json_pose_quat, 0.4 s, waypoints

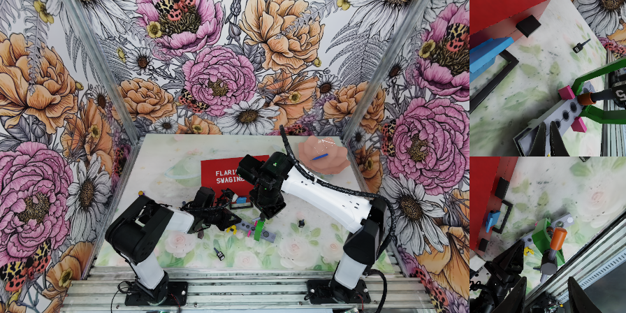R 204 -53 204, 4 0 -100, -80 -60 -3, 44. L 244 31 48, 10 -85 -51, -70 -43 57, 4. Camera -137 54 881, 65 -1 -76, -1 -100 1
{"right": {"position": [0.204, -0.053, 0.204], "rotation": [0.010, -0.895, 0.446, -0.015], "gripper": 0.044}, "left": {"position": [0.244, 0.031, 0.048], "rotation": [0.437, 0.813, -0.308, 0.230], "gripper": 0.004}}

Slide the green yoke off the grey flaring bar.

{"right": {"position": [0.203, -0.049, 0.170], "rotation": [-0.001, -0.860, 0.510, -0.001]}, "left": {"position": [0.238, 0.039, 0.031], "rotation": [0.416, 0.836, -0.293, 0.204], "gripper": 0.003}}
